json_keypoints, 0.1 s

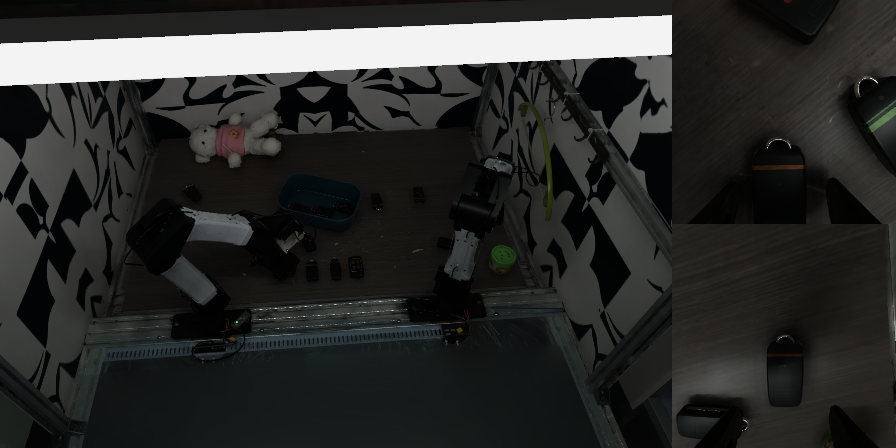R 237 -444 61, 14 -4 -99, -27 -96 0, 60. L 154 119 18, 25 -21 -95, -63 -77 0, 60. Camera -668 36 1138, 65 -5 -75, -8 -100 0
{"right": {"points": [219.3, -438.9, 179.6, 247.2, -405.2, 60.9, 225.9, -482.1, 61.0]}, "left": {"points": [124.1, 144.0, 131.3, 128.4, 88.2, 17.8, 179.4, 150.2, 17.7]}}

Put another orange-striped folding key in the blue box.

{"right": {"points": [223.8, -440.3, 177.5, 252.6, -406.3, 59.1, 231.2, -483.8, 58.9]}, "left": {"points": [123.8, 144.2, 131.3, 141.0, 104.0, 17.8, 166.4, 134.9, 17.7]}}
